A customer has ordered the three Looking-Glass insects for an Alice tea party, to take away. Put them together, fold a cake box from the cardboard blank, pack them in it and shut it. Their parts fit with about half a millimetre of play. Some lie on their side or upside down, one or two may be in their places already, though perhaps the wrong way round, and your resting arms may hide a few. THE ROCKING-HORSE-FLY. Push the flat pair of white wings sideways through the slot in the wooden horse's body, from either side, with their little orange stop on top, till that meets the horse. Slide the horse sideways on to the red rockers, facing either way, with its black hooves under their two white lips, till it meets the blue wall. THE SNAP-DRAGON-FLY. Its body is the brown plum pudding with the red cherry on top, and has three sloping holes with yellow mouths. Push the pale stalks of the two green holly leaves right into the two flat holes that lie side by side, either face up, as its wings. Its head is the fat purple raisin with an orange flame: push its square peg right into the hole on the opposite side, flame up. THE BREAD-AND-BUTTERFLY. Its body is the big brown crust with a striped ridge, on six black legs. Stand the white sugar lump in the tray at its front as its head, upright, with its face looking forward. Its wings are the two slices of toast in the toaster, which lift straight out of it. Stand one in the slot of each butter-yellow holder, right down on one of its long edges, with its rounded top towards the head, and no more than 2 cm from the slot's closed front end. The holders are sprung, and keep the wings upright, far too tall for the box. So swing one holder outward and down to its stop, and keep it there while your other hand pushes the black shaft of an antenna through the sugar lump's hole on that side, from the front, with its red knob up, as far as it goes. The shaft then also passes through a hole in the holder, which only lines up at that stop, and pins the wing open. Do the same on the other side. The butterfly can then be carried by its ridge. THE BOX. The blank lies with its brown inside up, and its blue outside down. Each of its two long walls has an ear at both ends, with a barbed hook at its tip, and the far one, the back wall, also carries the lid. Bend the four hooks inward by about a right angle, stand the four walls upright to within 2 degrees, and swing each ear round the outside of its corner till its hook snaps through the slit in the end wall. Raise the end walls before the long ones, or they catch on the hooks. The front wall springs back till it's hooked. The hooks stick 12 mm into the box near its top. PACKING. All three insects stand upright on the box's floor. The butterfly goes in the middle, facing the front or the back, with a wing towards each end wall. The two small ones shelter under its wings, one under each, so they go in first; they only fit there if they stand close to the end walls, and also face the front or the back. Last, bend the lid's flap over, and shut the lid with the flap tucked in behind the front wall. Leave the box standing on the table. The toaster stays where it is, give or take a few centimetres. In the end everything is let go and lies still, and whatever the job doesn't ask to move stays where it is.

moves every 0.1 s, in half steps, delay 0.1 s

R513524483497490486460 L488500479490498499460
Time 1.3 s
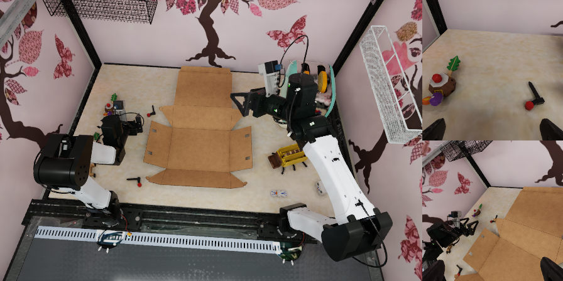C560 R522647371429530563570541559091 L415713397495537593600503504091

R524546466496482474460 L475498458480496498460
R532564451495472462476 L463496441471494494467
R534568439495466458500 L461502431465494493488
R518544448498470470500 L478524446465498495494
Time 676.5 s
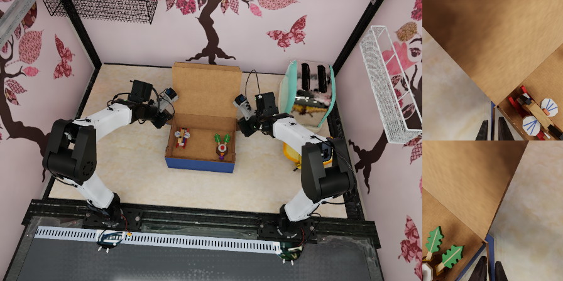C560 R529711387458576549577502564010 L460710394548577542567499425010

R495414514508500503500 L500430502
R497402510510500503500 L500422498
R497414508510500503500 L498444494
R498434504510500503500 L497468492
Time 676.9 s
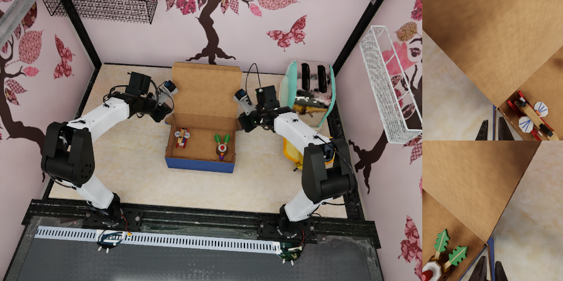C560 R529704388458577549577502564010 L461701395549576544567500425010

R498456502508500501500 L497492490
R498464504506500502500 L497496492
R497462508508500503500 L498492496
R497460510510500503500 L500492498
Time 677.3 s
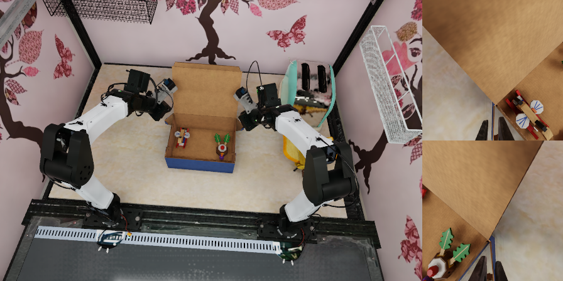C560 R529702387458577548577502564010 L460699394549576543567499425010

R497458512512500503500 L500490500
R495458512512500503500 L500490500
R495458512512500503500 L500490500
R497458512512500503500 L500490500
R497458512512500503500 L500490500
R495458512512500503500 L500490500
R495458512512500503500 L500490500
R500500500500500500500 L500500500500500500500
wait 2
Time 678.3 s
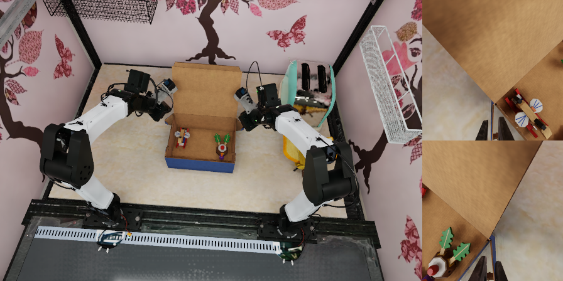C560 R529702387458577548577502564010 L460699394548577542567499425010

hold
R500496502
R500496502 L500500500
hold
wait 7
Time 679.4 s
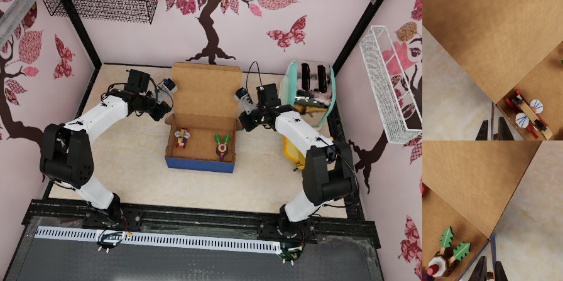C560 R529702387458578548577502564010 L460699394549576542567499425010

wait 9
R500500500
hold
hold
hold
hold
hold
hold
R498484504502500500500
R498470506506500502500
R497454510510500503500
R497442512512500503500
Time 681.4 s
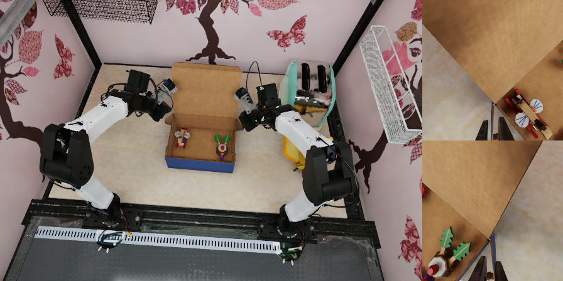C560 R529702387458577548577502564010 L460699394549576542567499425010

R497446510510500503500
R496458506508500501500
R498474502
R500482498
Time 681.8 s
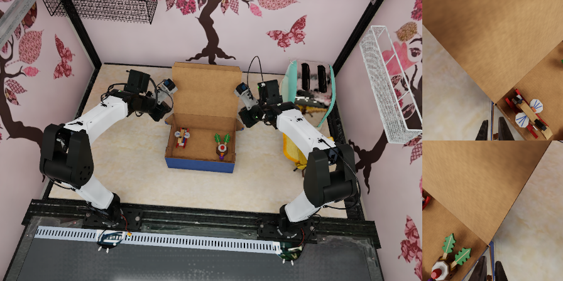C560 R529697389457575551577501564011 L460699394549576542567499425010

R500482500
R500482500
R500480500
R500482500
R500480500
R500480500
R500480500
R500480502
R500480502
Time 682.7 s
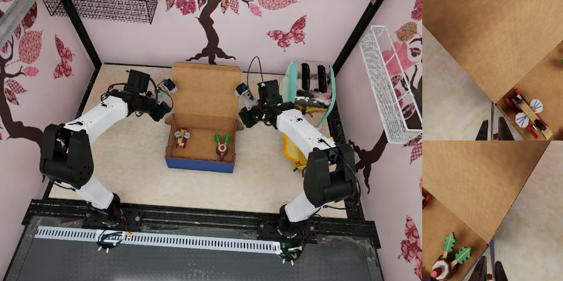C560 R529697388458575550577501564011 L460699394549576542567499425010

R498482502
R498490500500512500540 L502500500498484502540
R498496498498524498540 L504502498496468502540
R498500498498536498523 L506500500498456502523
